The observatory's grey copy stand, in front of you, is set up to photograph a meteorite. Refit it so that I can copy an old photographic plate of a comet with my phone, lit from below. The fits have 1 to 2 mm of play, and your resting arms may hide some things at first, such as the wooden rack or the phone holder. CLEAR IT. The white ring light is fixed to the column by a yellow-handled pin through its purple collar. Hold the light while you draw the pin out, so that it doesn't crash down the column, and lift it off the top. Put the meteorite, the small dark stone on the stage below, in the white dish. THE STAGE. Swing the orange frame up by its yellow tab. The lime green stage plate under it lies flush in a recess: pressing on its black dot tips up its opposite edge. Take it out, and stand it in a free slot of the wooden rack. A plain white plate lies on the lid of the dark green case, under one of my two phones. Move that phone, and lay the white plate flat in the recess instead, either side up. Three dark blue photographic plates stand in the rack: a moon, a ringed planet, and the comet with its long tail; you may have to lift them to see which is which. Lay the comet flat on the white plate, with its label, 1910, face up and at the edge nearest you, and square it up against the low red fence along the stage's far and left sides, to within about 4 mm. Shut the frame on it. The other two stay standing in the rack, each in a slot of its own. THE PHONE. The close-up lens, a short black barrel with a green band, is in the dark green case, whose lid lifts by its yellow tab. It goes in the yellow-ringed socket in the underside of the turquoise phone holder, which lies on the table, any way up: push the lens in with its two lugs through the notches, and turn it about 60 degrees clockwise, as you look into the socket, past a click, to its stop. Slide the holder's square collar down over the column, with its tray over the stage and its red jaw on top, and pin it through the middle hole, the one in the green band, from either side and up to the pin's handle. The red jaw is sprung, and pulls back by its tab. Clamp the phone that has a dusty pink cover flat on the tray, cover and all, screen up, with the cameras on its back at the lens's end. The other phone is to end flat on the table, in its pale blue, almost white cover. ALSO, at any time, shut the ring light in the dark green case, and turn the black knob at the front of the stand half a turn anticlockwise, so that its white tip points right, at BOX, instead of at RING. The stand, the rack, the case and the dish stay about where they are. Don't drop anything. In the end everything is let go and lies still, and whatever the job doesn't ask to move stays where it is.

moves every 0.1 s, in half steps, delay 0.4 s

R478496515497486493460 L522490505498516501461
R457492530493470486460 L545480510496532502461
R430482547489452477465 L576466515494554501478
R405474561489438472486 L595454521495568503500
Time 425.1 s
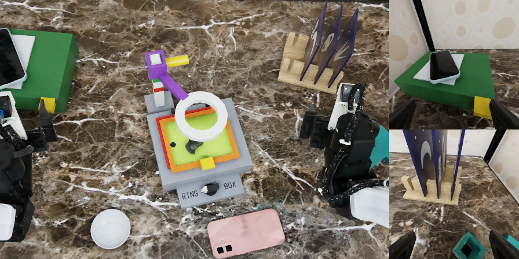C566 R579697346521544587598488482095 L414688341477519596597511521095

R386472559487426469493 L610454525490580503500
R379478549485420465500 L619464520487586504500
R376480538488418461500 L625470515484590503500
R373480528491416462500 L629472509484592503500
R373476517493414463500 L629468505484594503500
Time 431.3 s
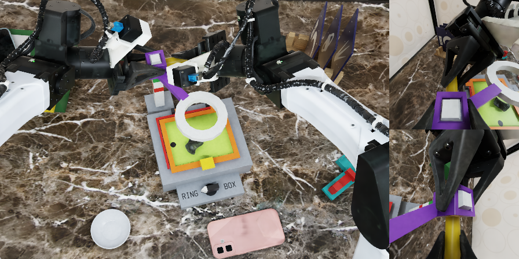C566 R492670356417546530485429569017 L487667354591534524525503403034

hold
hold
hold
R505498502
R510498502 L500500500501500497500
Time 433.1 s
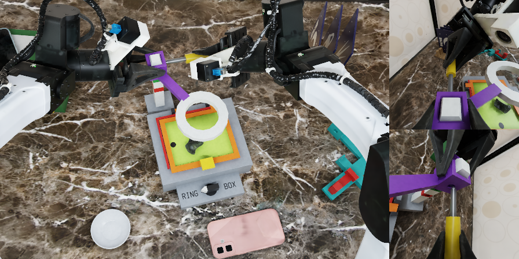C566 R503671360417547530486430570017 L487669354592531525525502403034

R501490488501494502500 L500484500505502497500
R502490490 L500484500505502497500
R503490492 L500486500
R503490496 L500488500
R501488497 L500490500
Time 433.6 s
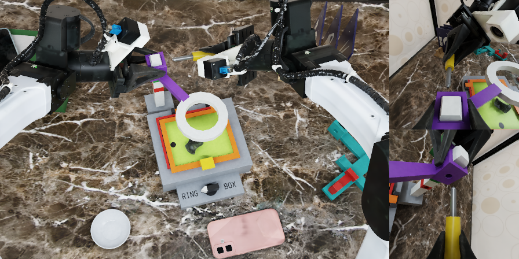C566 R506671361417547531485429569017 L487669354592531524525501403034

R502488499 L500490500
R502490499 L500490500
R501494502 L500490500
L500490500
L500490500
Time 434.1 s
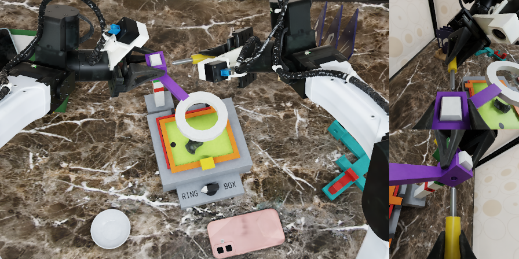C566 R505671360416547528484430569017 L487668354592530524525502403034

L500490500
L500490500
L500490500
L500492500
hold
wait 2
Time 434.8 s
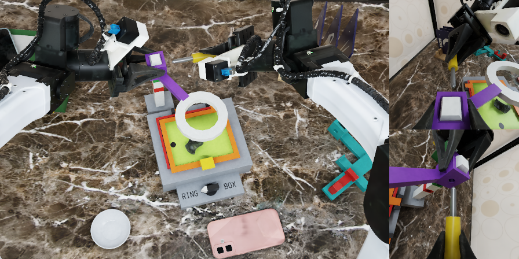C566 R505670360416546529484429569017 L487668354592530524525502403034

R513516505489516501500
R527532509479530501500
R542552513463548502500
R554554520457562503500
R562550528453572505500 L501494502
R566548530452578506500 L501488502
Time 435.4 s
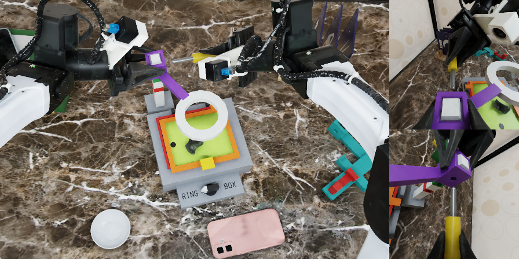C566 R506671359417547529486431571017 L487667354593529524524503403034

R568550531450580506500 L500472500
R569556529450582506500 L500458500
R571560528448582507500 L500446500
R572566525447582506500 L500442500
R573578523444582505500 L500446500
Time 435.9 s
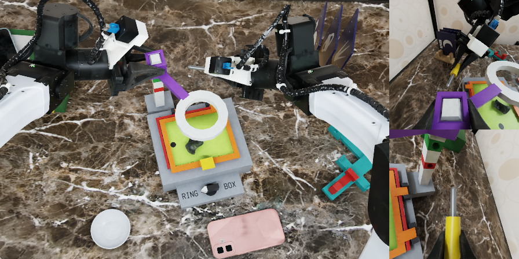C566 R515685360429558540515456589017 L487667354593529524524503403034

R575594517439582503500 L500452500
R560602513450566502500 L500470500
R544594512464548499500 L498496496491498504500
R525576510479530499500 L500518496487498504500
R513564509490518498500 L498528496487498504500
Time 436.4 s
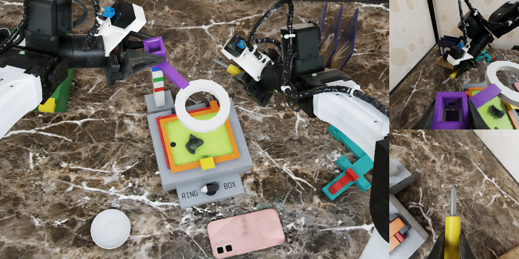C566 R527694364448570549556485581017 L487655354593528524524505403034

R510552511496510497500 L499526498488498503500
R507548510499506498500 L499526498488498503500
R507540505 L500524500490498503500
R508534503 L500520500490498503500
R508528503 L500518500493500503500
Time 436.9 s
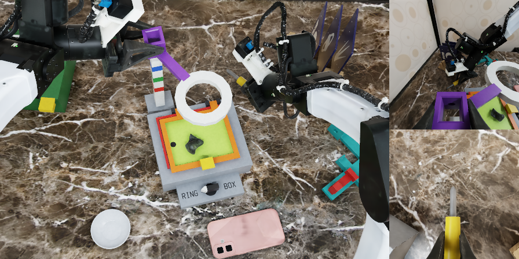C566 R532707365459579545574500567017 L487650354593527525524507403034

R508526503 L501516502
R507526501 L503512501
R509524500 L502508504
R506518499 L503506505
R504506500 L503504505
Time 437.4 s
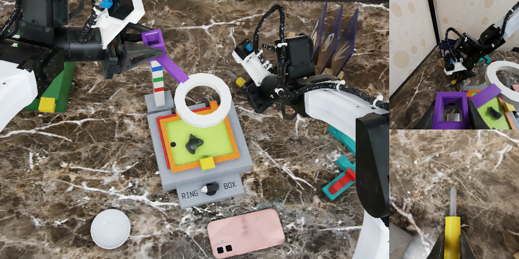C566 R532710366459579546574500567017 L487652354593529525525504403034

R501500502502502499514 L502502504
R500498500502500499507
L502496499
hold
hold
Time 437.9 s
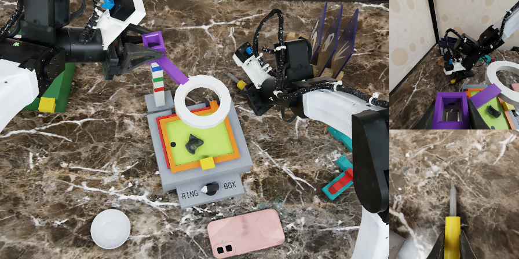C566 R533713366460580546575500566019 L487653354592530524524502403034

hold
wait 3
R500498500500500500520
R500498500500500500520
R500498500500500500511
hold
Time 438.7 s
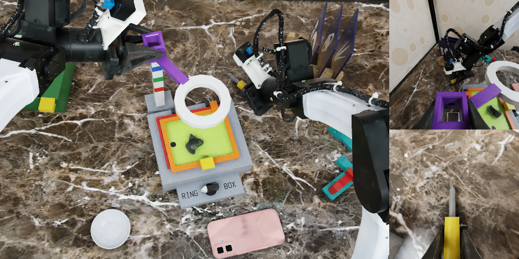C566 R533713366461579546576499565024 L487653354592530524524503403034

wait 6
R504488494 L492484488501498497505
R508478489 L483468475
R514462482 L462456440499496498500
R516448479 L441448406500492500500
R519434480 L424450379497490499500
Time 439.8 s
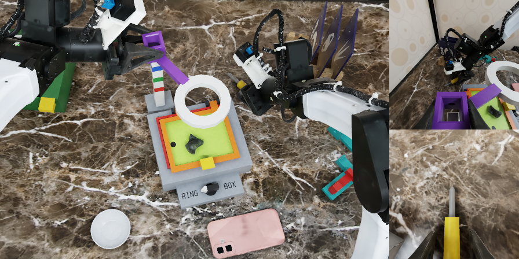C566 R533713366461579546576499565043 L487653354592530524524503403034

R521430479 L420458372496490500500
R535420457506504504500 L416482376492490502500
R548408434507510505500 L413504380487490502500
R558396419508514507500 L408532382485488501500
R557386421513518509500 L408548382482488500500
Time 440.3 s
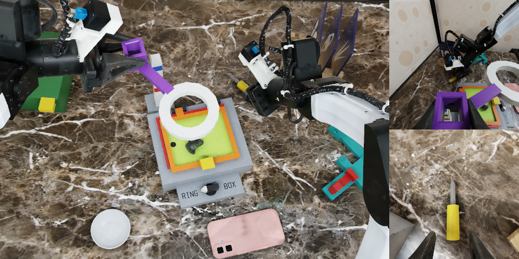C566 R536707363462580546576499564043 L478643342591528530530506405034

R557390421511520510500 L408570393484488499500
R558400417510520511500 L409584404483488497500
R558408419505520511500 L416610423482488495500
R558412417505520511500 L425624436483490493500
R549424421503516510500 L447634459487492491500
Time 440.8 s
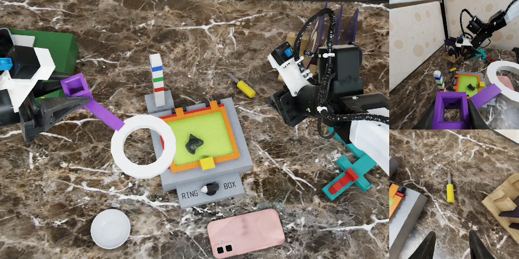C566 R547688349464576555581496558043 L458640322585529544543509410034

R540434423501514511500 L461634479489494487500
R532448433498510510500 L478632504494496487500
R528454442498510510500 L482626527498494487500
R520458455498506510500 L491616551504494489500
R515454466502504508500 L496610566504492489500
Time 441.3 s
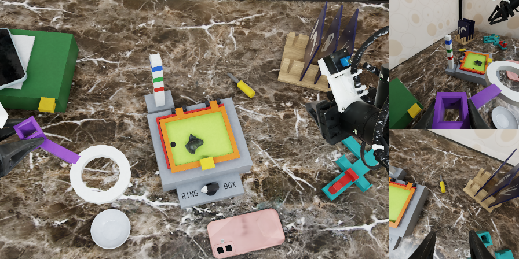C566 R560667335470568567589495545043 L437660314576534556558505419034

R505460482503502507500 L502608577505492491500
R496470491504498505500 L502608579505490496500
R493478499504498505500 L498588556506490499500
R495476503506498504500 L498566532509492500500
R494476505506498504500 L499542512509494500500
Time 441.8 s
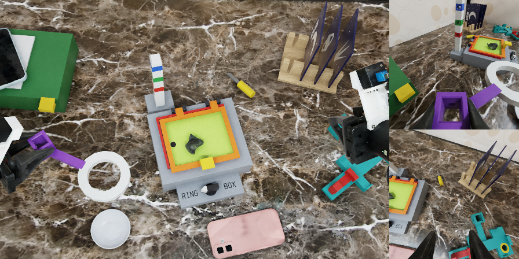C566 R567660325473568568592498538043 L434687322574533558562499421034

R494474505506498504500 L504540498
R495476504506498504500 L508540489
R497484504505498502500 L510540484494500496500
R498494501 L512532479492502497500
L511524477491502495500
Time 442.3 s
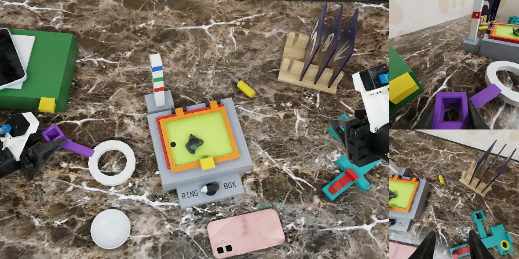C566 R567660323473568568592499538043 L433703332572531563565502424034

L513520476491502495500
L513522476489502496500
L514522473488502494500
L514524473488502494500
L513522476488502494522
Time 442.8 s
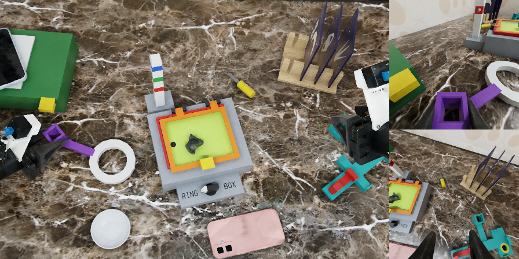C566 R566657324471566569592499539043 L432705333571529564566505425034

L510514484492502497522
L506510490495500498514
L505510491495500498500
L501510493
L499508498
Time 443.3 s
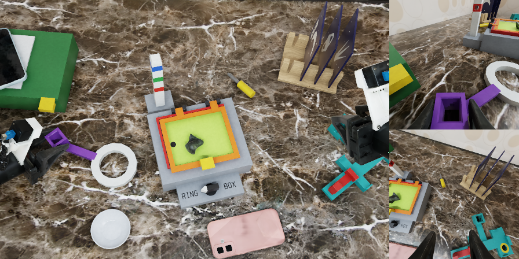C566 R566657324471566569592499539043 L433707331572530563565502424048

L499504498
hold
hold
hold
hold
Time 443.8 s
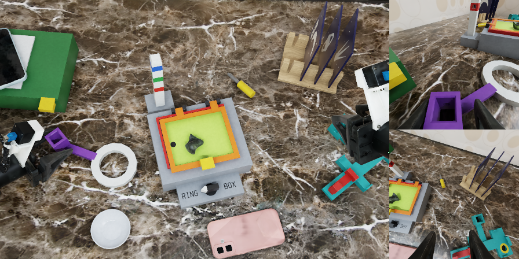C566 R566657324471566569592499539043 L434707330573530562565501424055

hold
hold
hold
L491492495
L483482488
L474470479
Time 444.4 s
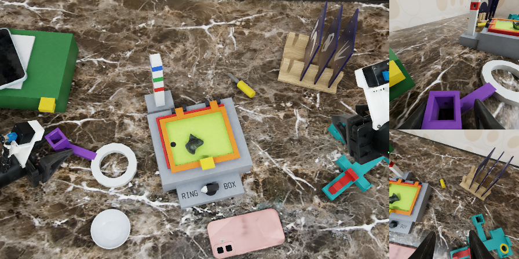C566 R566657324471566569592499539043 L434708330573530562565500424055

L468456475
L466454472501502502500
L470454470
L467438500485484501500
L465424528470466501500
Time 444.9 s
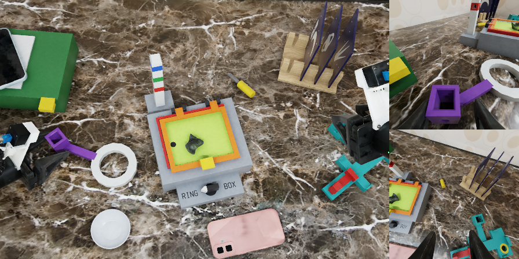C566 R566657324471566569592499539043 L432706328572531562566499425055

L456420561455446504539
L445428584445430506539
L439452589436418504521
L433468586433410504500
L425476583432406506500
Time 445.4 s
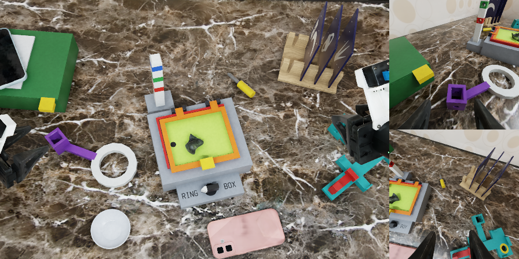C566 R566657324471566569592499539043 L424693328565536567572499430064

L419482581435406507500
L417496576434406510500
L419506566435406512500
L425510552439412512500
L429510541444418514500
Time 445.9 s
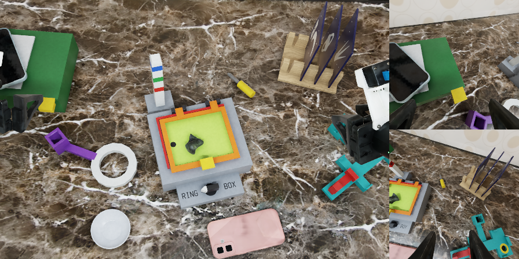C566 R566657324471566569592499539043 L417680348534561572593487466093

L435516527451428513500
L443520521457438512500
L455520508463448511500
L461518503469458510500
L472510493478470510500
